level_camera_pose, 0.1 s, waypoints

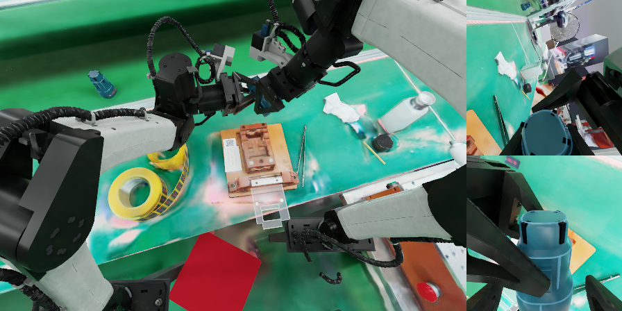R 86 387 287, -39 92 2, 70 28 66, 81. L 62 384 312, 97 6 24, 13 -95 -30, 39. Camera 559, 1 93 38, 100 -1 0
R521597322461592502570528566081 L515596328597506524513405470039

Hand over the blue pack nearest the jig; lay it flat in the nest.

R522597322461592502570528565039 L515596328597507524514406469000
